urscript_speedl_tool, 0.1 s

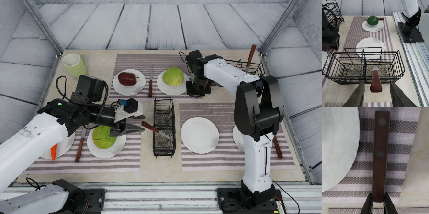R 166 694 435, 4 99 11, 100 -4 2, 16. L -63 515 216, 86 51 0, 1 -1 -100, 40. Camera 712, 0 88 47, 100 0 0

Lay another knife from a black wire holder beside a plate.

speedl(in_tool([0.000, 0.000, 0.000, 0.00, 0.00, 0.00]), a=5) # right
rq_move(224) # right
speedl(in_tool([0.000, 0.000, 0.000, 0.00, 0.00, 0.00]), a=5) # left
rq_move(145) # left
